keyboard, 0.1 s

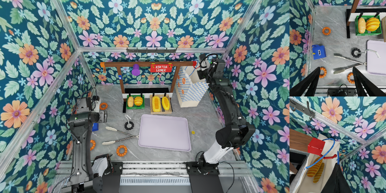R 394 495 648, 11 32 94, 88 -48 6, 1. L -266 645 367, 0 83 56, 100 0 0, 74. Camera 901, 1 78 63, 100 -1 0

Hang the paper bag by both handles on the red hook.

R> a3 x1 L> x1
